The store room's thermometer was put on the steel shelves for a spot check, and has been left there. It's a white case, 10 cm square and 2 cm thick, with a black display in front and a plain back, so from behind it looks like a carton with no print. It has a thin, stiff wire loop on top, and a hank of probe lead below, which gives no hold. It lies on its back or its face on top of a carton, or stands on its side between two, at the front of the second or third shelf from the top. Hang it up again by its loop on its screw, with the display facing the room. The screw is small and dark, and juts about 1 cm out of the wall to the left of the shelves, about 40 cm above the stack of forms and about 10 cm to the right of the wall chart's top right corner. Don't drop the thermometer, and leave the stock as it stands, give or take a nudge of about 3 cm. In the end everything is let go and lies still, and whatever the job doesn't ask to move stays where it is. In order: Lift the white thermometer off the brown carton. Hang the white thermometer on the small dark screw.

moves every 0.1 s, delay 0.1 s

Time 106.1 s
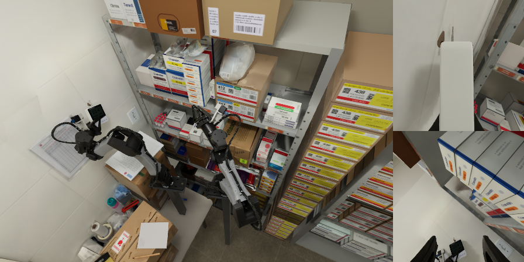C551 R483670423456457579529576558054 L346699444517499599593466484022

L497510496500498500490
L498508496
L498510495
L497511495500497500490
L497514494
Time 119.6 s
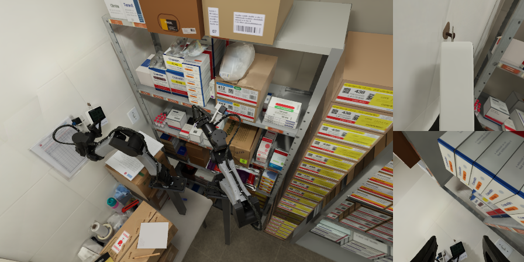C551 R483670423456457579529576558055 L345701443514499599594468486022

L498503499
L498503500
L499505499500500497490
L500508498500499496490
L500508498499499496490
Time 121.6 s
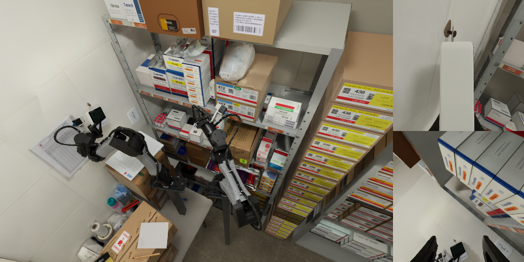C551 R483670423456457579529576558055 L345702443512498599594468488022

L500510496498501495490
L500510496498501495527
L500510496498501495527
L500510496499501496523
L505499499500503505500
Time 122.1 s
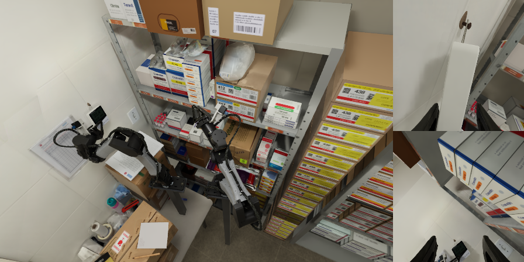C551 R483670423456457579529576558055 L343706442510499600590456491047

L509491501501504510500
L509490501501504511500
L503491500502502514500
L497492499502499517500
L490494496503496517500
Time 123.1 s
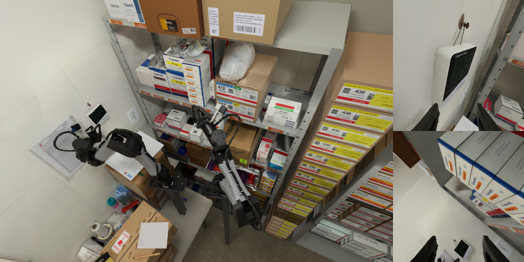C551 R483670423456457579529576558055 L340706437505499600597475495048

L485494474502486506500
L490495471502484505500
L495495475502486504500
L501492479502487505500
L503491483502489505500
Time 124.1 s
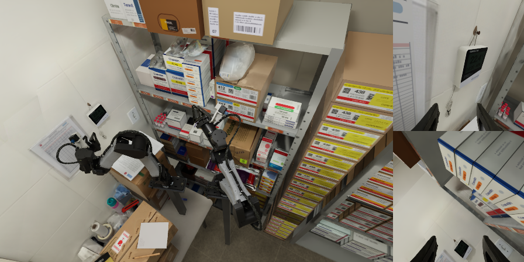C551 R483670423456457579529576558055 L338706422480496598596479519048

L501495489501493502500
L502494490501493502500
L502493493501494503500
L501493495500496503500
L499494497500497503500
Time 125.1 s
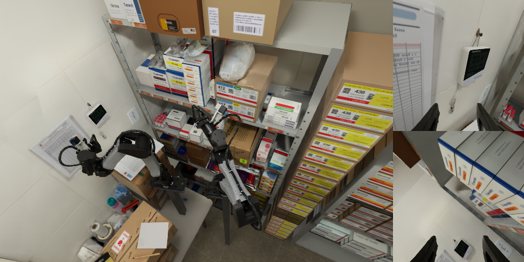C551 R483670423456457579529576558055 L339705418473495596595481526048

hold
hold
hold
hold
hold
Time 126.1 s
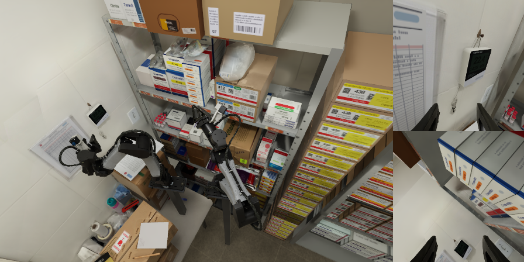C551 R483670423456457579529576558055 L338705418471495596594481527048

hold
hold
hold
hold
hold
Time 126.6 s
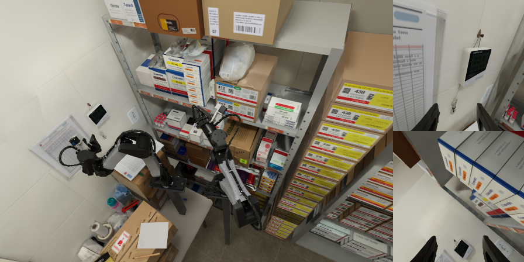C551 R483670423456457579529576558055 L338705418471495596594481527048

done
